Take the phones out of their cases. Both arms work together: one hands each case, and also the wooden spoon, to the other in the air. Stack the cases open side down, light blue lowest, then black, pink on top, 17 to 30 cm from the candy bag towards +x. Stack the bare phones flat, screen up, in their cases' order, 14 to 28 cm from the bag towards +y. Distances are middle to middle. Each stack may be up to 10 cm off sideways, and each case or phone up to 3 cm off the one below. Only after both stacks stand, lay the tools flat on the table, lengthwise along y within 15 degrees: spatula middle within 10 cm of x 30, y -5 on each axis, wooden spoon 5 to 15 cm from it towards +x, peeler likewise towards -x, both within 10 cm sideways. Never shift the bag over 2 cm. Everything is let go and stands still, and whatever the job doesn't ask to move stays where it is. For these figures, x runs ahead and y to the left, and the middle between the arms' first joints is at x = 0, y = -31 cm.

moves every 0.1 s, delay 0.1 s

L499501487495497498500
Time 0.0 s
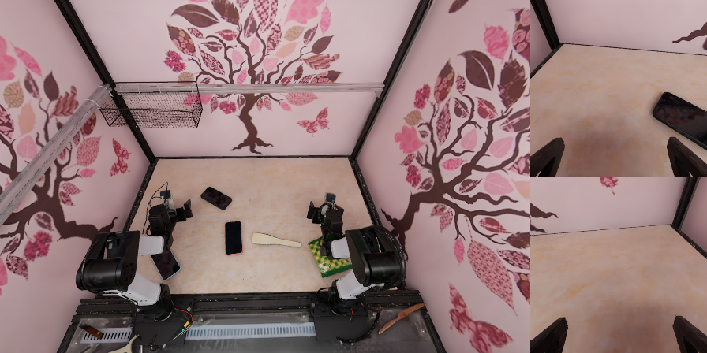C551 R563704378506532595600503493093 L403704378492537592599496510093

L498502473489493496500
L497501460484489494500
L497502454482487493500
L497511461482489494500
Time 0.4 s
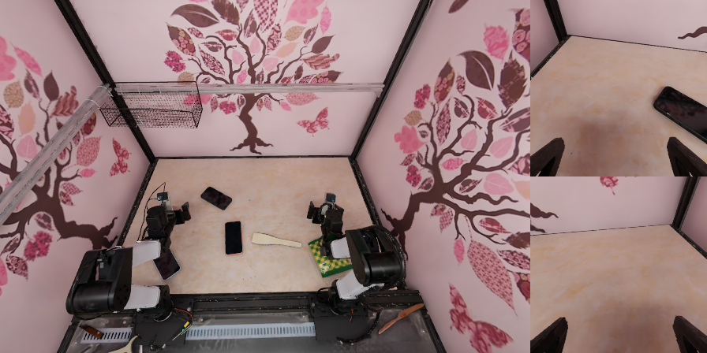C551 R563704378506532595600503493093 L403700370487543589598494517093

L495521456477488494500
L495524451475487493500
L496516459479489494500
L496508459481488494500
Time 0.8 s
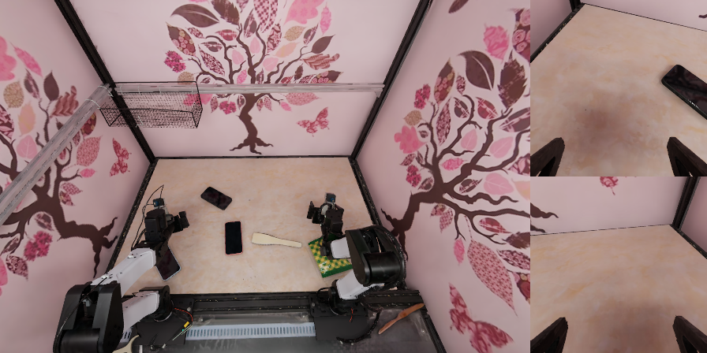C551 R563704378506532595600503493093 L402704357482560578595492529093

L496506457480487494500
L497502464483489495500
L496501460483488495500
L496503456480487494500
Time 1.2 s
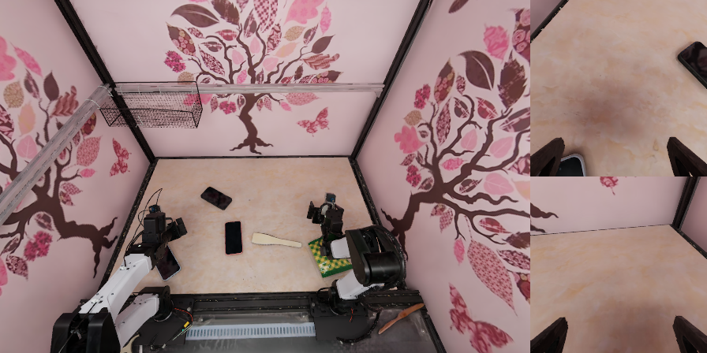C551 R563704378506532595600503493093 L402706347479573565592492539093

L497502461483489495500
L497500458482488495500
L496500454481487495500
L497499460483489495500
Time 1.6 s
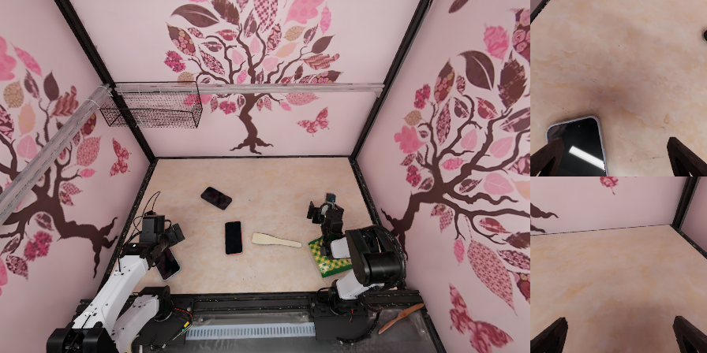C551 R563704378506532595600503493093 L402707336477584550587494550093

L496500461484489496500
L496503463485490496500
L496503464486490496500
L497500469488491496500
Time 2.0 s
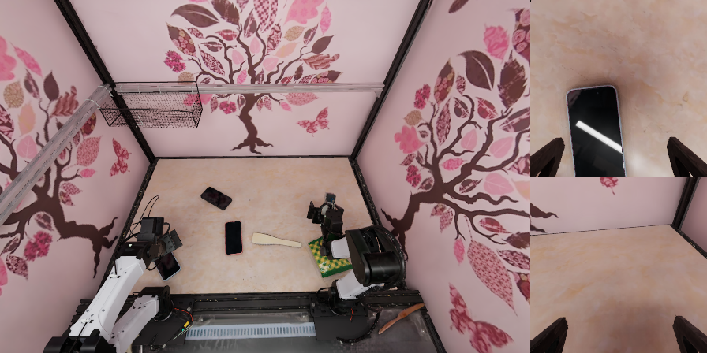C551 R563704378506532595600503493093 L401708326477591536582498558093

L499498479491494497500
L499500487494495497500
L499503492496497498500
L498504494497497498500
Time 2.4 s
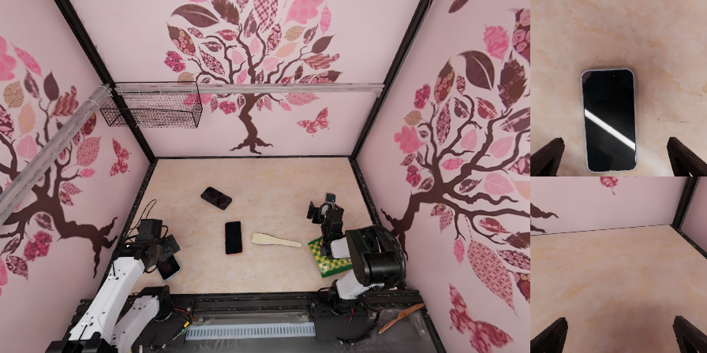C551 R563704378506532595600503493093 L400709322477593530579500562093

L499507495497498498500
L499509494497498498500
L499512494496499498500
L499512494496499498500
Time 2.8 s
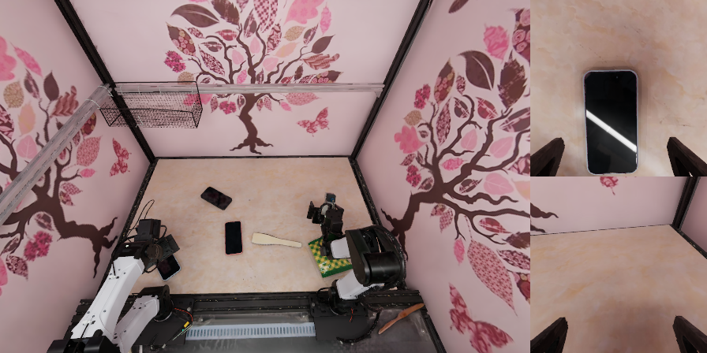C551 R563704378506532595600503493093 L399710322477593529577499563093

L500509495496499499500
L501506495497500499500
L501504495
L501503494
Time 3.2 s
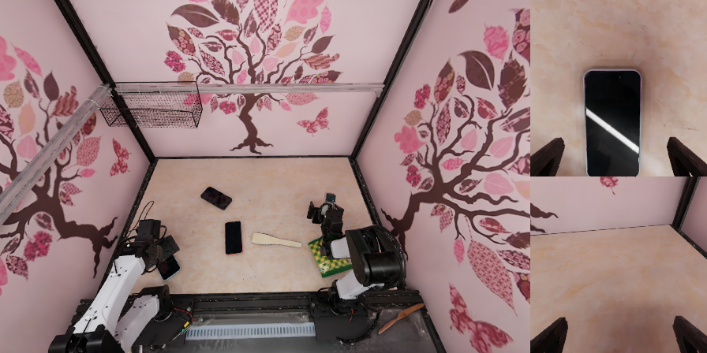C551 R563704378506532595600503493093 L399711322477593528577499564093

L502504494497501499500
L502504494497501499500
L501503494497500499500
L501502495
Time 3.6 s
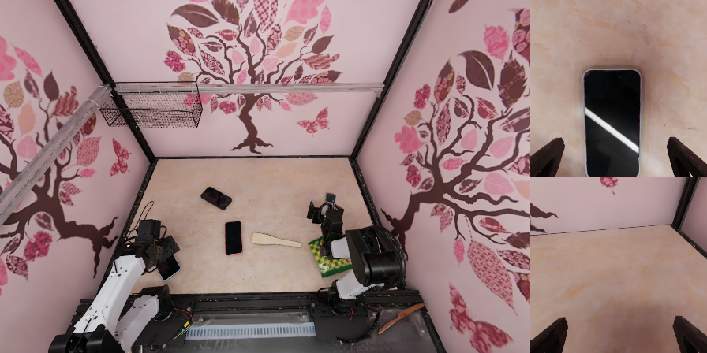C551 R563704378506532595600503493093 L399712321478594528577499564093

L501502495
L500501496
L500501498
hold
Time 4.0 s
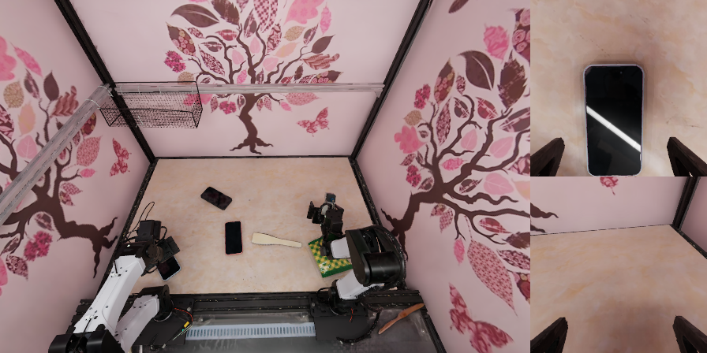C551 R563704378506532595600503493093 L399712320478594526577500564093

hold
hold
L498508501
L496515502
L495520503500499501500
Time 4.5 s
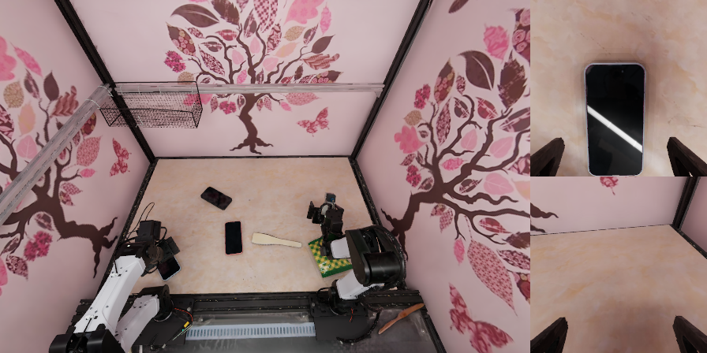C551 R563704378506532595600503493093 L399715319478595524576501564093

L495518507
L495514512504499501500
L495511513505499502500
L496506513505499501500
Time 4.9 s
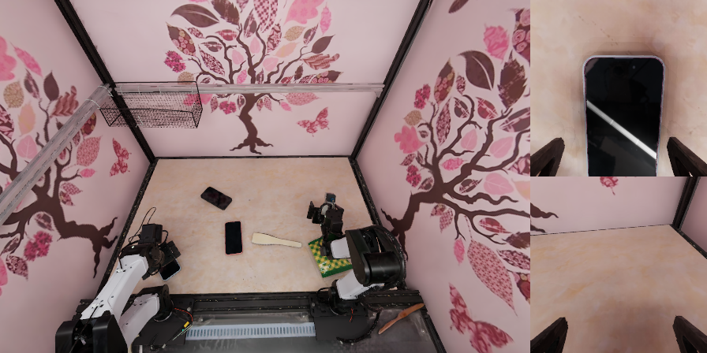C551 R563704378506532595600503493093 L398721319478595522576503565093

L496505512505500501500
L496505511504500501500
L497506509503500501500
L498505509503500501500
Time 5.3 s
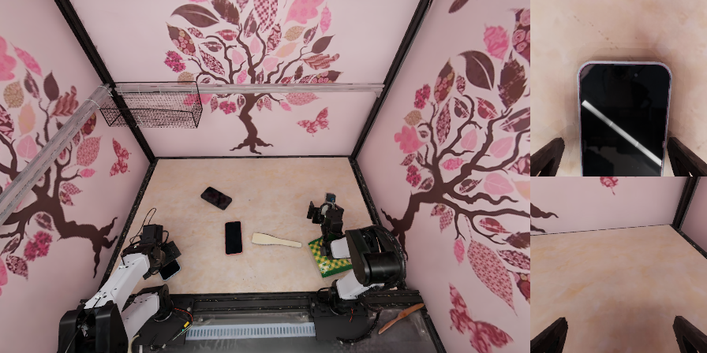C551 R563704378506532595600503493093 L397724320478595521575503566093

L497505509503500501500
L497505507
L498506505
L499506504
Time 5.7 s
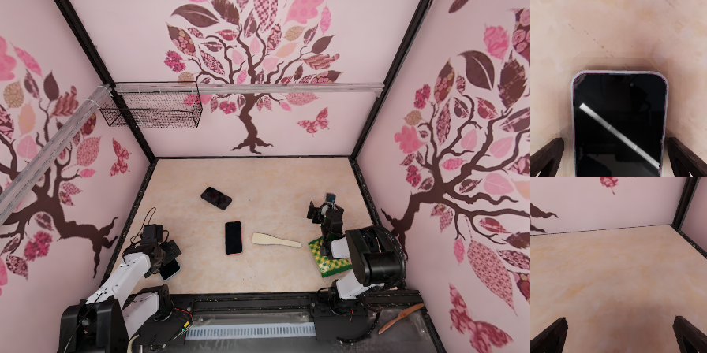C551 R563704378506532595600503493093 L396725322477594525575501566093

L499506501
L500505499
L500506498
L500506498
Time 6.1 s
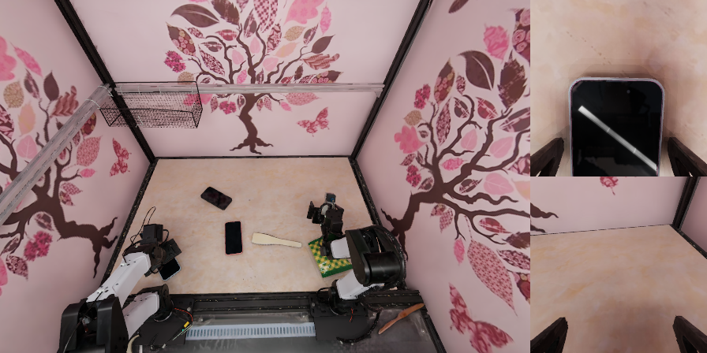C551 R563704378506532595600503493093 L396725323476594526575501566093

L500506498
L501506497
L501506497
L501506497
R494496500499498504500 L501505497499500500471
R488492501499496509500 L501505497499500500471
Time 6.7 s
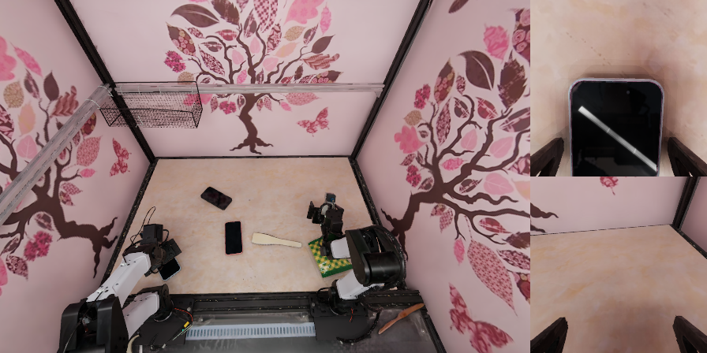C551 R563704378505532595600504493093 L396725324476593526575501566081

R480486502498494515500 L501505496498500500483
R474481504498493519500 L501505495498500500490
R469480505496491523500 L501502495498500499490
R464482503494490525500 L501499496498500499490
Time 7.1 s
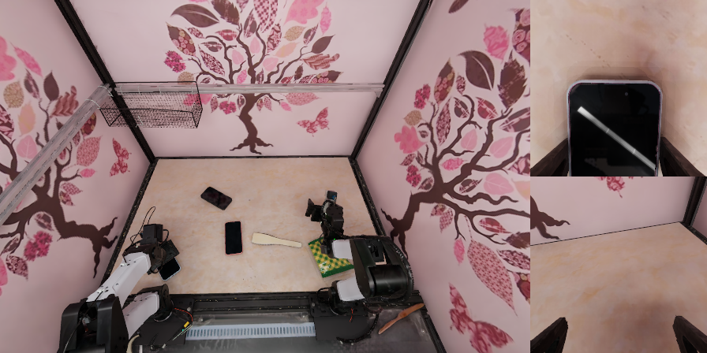C551 R557698379495532595598518499093 L396725324476593527575500566074

R463484502492489526460 L502485496
R462484500492489527460 L502471495497501498490
R472490499493492520472 L502471498
R475491499494493518493 L508464510502503496490
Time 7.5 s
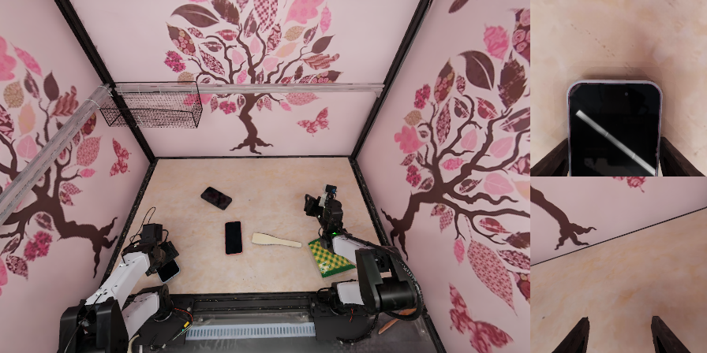C551 R548693380479534592591541506051 L397721321478595522575502566074

R476490500495493517500 L516462519504505493490
R475484501497492518500 L522456526506506491490
R480484502499494514500 L518464524506505493490
R479483502499494514500 L522469525506505490490
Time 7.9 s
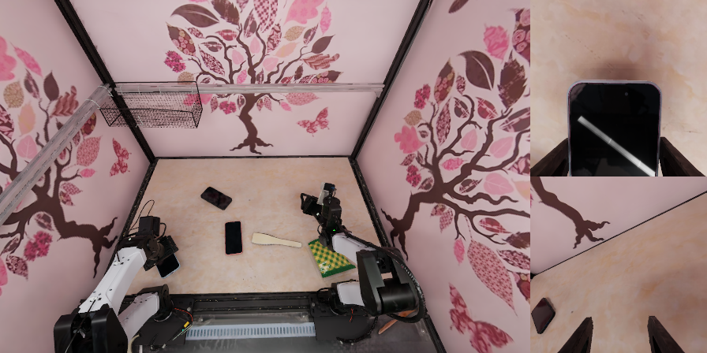C551 R542691380469534589583555508048 L401712326486596525579496561074

R477481502498493515500 L527473526506505488490
R474478502498492517500 L533470532507507485490
R474477503498492518500 L536465538510507484490
R473479502498492519500 L537463540511507483490
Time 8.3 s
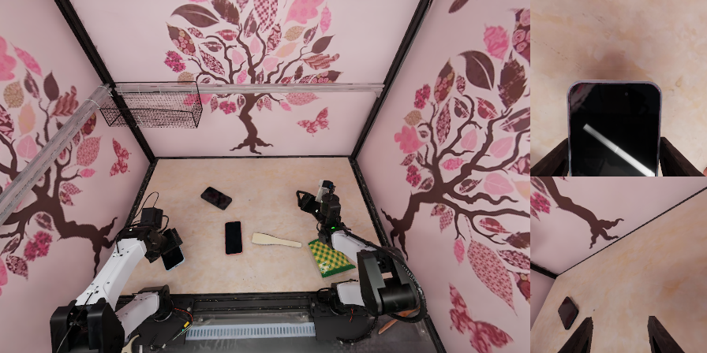C551 R536687380460531586574566511048 L408708331498597526582487556074

R473480502497492519500 L538463539510508482490
R472480502497492519500 L539463539510508482490
R472477503498492519500 L540463539510508481490
R472475504500492519500 L541462538511508481490
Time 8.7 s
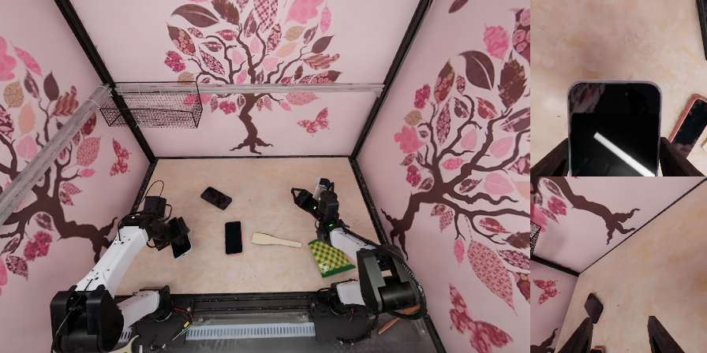C551 R529684380449528581561579511048 L418702340515595529583472549074

R480478504501494514500 L531468531510506485490
R480478504501494514500 L532466532511506485490
R479475504502494516500 L534464535511507484490
R475473504502493518500 L540459541512508482490
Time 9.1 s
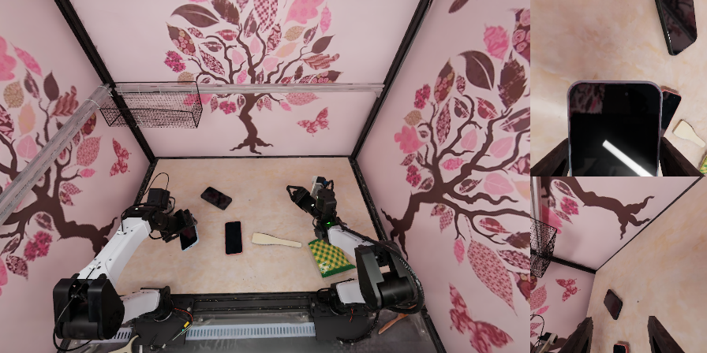C551 R523680380441522577547588511047 L427697346529591530581460543074

R473472504501492519500 L542456544513509480490
R474470504501492519500 L544454543513509479490
R474469504502492520500 L544454541513510479490
R474469504502492520500 L545453540513510478490
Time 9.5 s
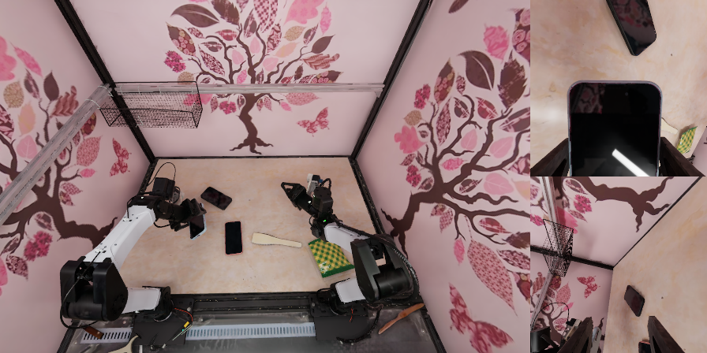C551 R517676381434515574532594511047 L435691355543585531577448536074

R474470503502492520500 L546452540513510478490
R474469503502492520500 L546451540513510477490
R481472503503495515500 L536457531512508482490
R481473503503495515500 L536456530512509482490
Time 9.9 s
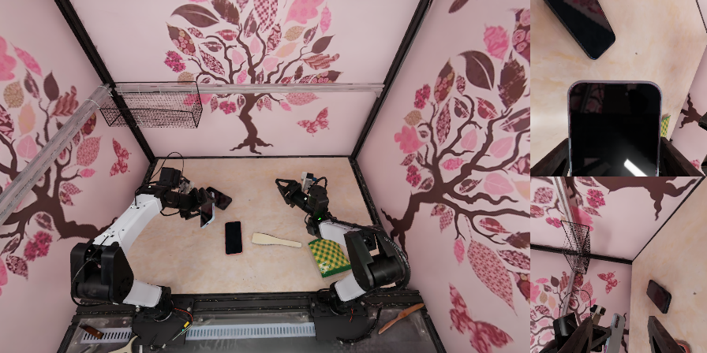C551 R510672382428505569515598509047 L445686364557576531571435528074

R481472504502494515500 L538454530512509481490
R477472505502493517500 L543450536513511478490
R475472506501493519500 L547449536514511477490
R474472506501493520500 L548448535514512476490
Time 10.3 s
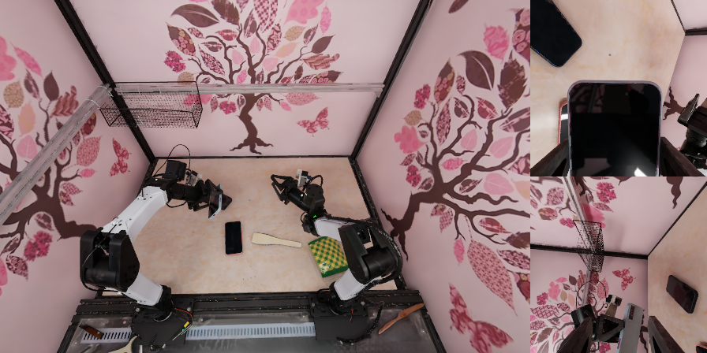C551 R504667383424496565501600507047 L453681372568567529563426522074

R475472506501493520500 L548447532514512476490
R478472507502494518500 L549449528514512477490
R482474508503495516500 L546452522514511478490
R485477507503497514500 L543456517514511480490
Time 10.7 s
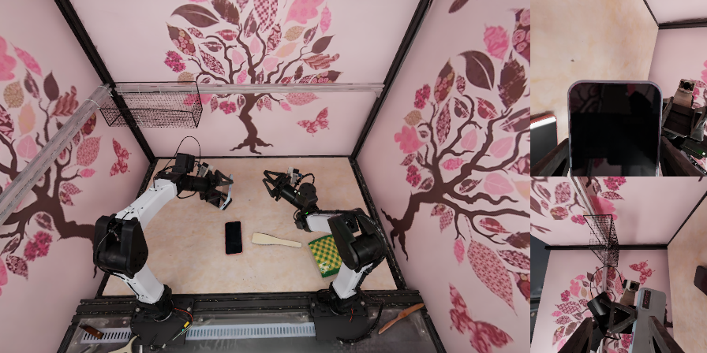C551 R497663385421485559484599503047 L465677379579555527553416515074

R488480507503498512500 L537457515513510481490
R490483505502498510500 L531458514513508484490
R493485505503499508500 L527460511513507486490
R495487505503500507500 L524461507513507487490
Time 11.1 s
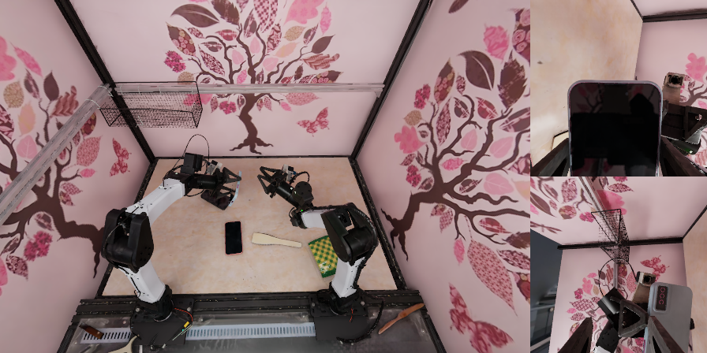C551 R493660387421479557475597502047 L472676382585547525545412512074

R495489504503500505500 L523463505512507488490
R495490504502500505500 L521467503511507489490
R495490504502501504500 L520472502510507490490
R495491505502501504500 L520475501509506490490
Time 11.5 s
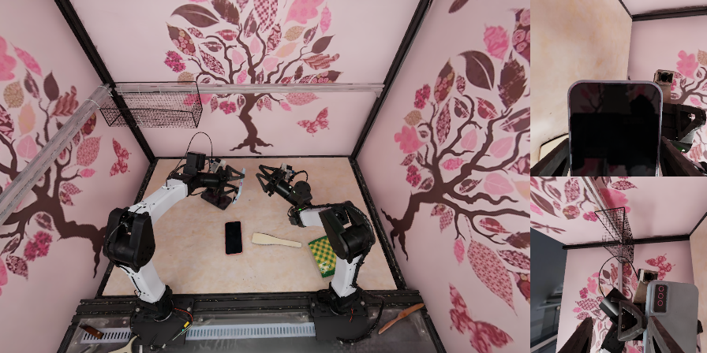C551 R492659388421476556472596501047 L476674383587542525541409508074

R495493505502501504500 L518476501509506491490
R497494504503501503500 L515477500508506492490
R498494503503501503500 L512478500508505492490
R499493502503501502500 L510478500508505493490
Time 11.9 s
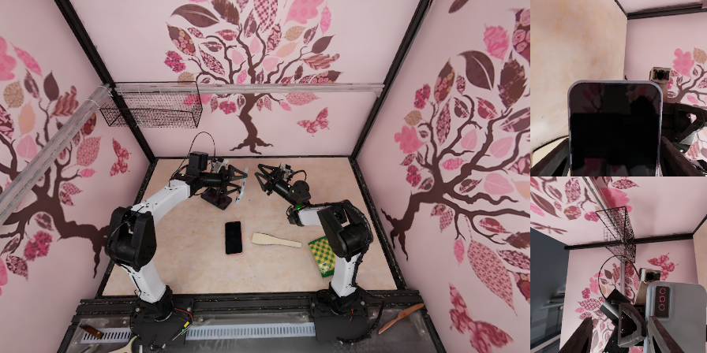C551 R491659388421475556471596501047 L478673383588540525539408507074

R499493502503501502500 L510477499508505493490
R499493502503501502500 L510476499508505494490
R499494502502501502500 L510476499508505494490
R499497501 L508478499507505494490
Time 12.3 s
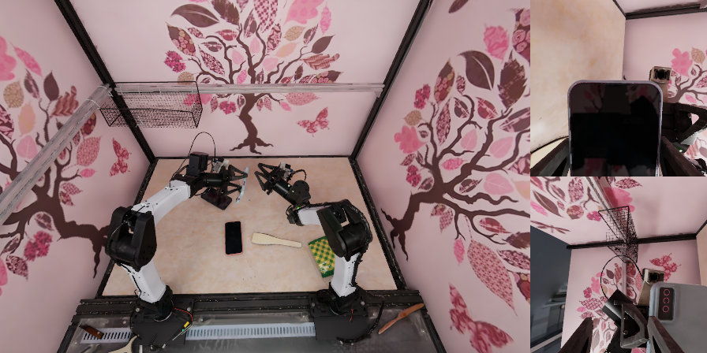C551 R491657389421473556469595503047 L479673383590538524537407505074

L506481501507504495490
L503484502505502497490
L501488503504500499490
L500491503
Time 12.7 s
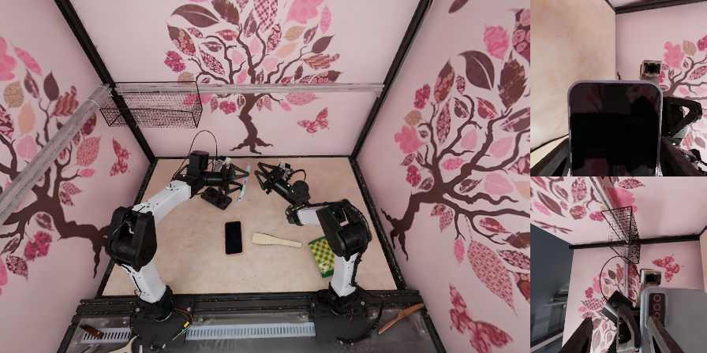C551 R491657389422472556468595503047 L480670383592533522534406500074

L500494502
L500496501
L499498501
hold
